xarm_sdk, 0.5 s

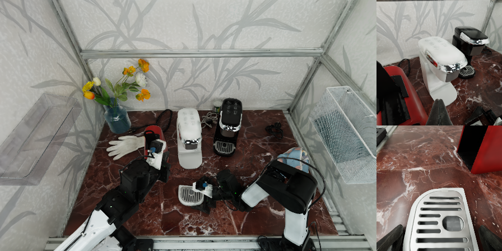R 205 40 14, 11 88 -47, 99 -11 4, 96. L 262 147 262, 87 -40 -27, -42 -91 -1, 0. Camera -108 63 861, 65 1 -76, 0 -100 -1
right.set_servo_cartesian([204.8, 40.3, 14.4, 175.1, -61.8, 88.2])
right.set_gripper_position(840)
left.set_servo_cartesian([261.8, 147.3, 262.3, -178.2, -74.2, -26.6])
left.set_gripper_position(0)

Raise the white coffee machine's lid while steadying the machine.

right.set_servo_cartesian([205.7, 38.1, 64.9, 174.3, -61.6, 88.8])
right.set_gripper_position(850)
left.set_servo_cartesian([261.8, 147.2, 262.3, -178.2, -74.2, -26.6])
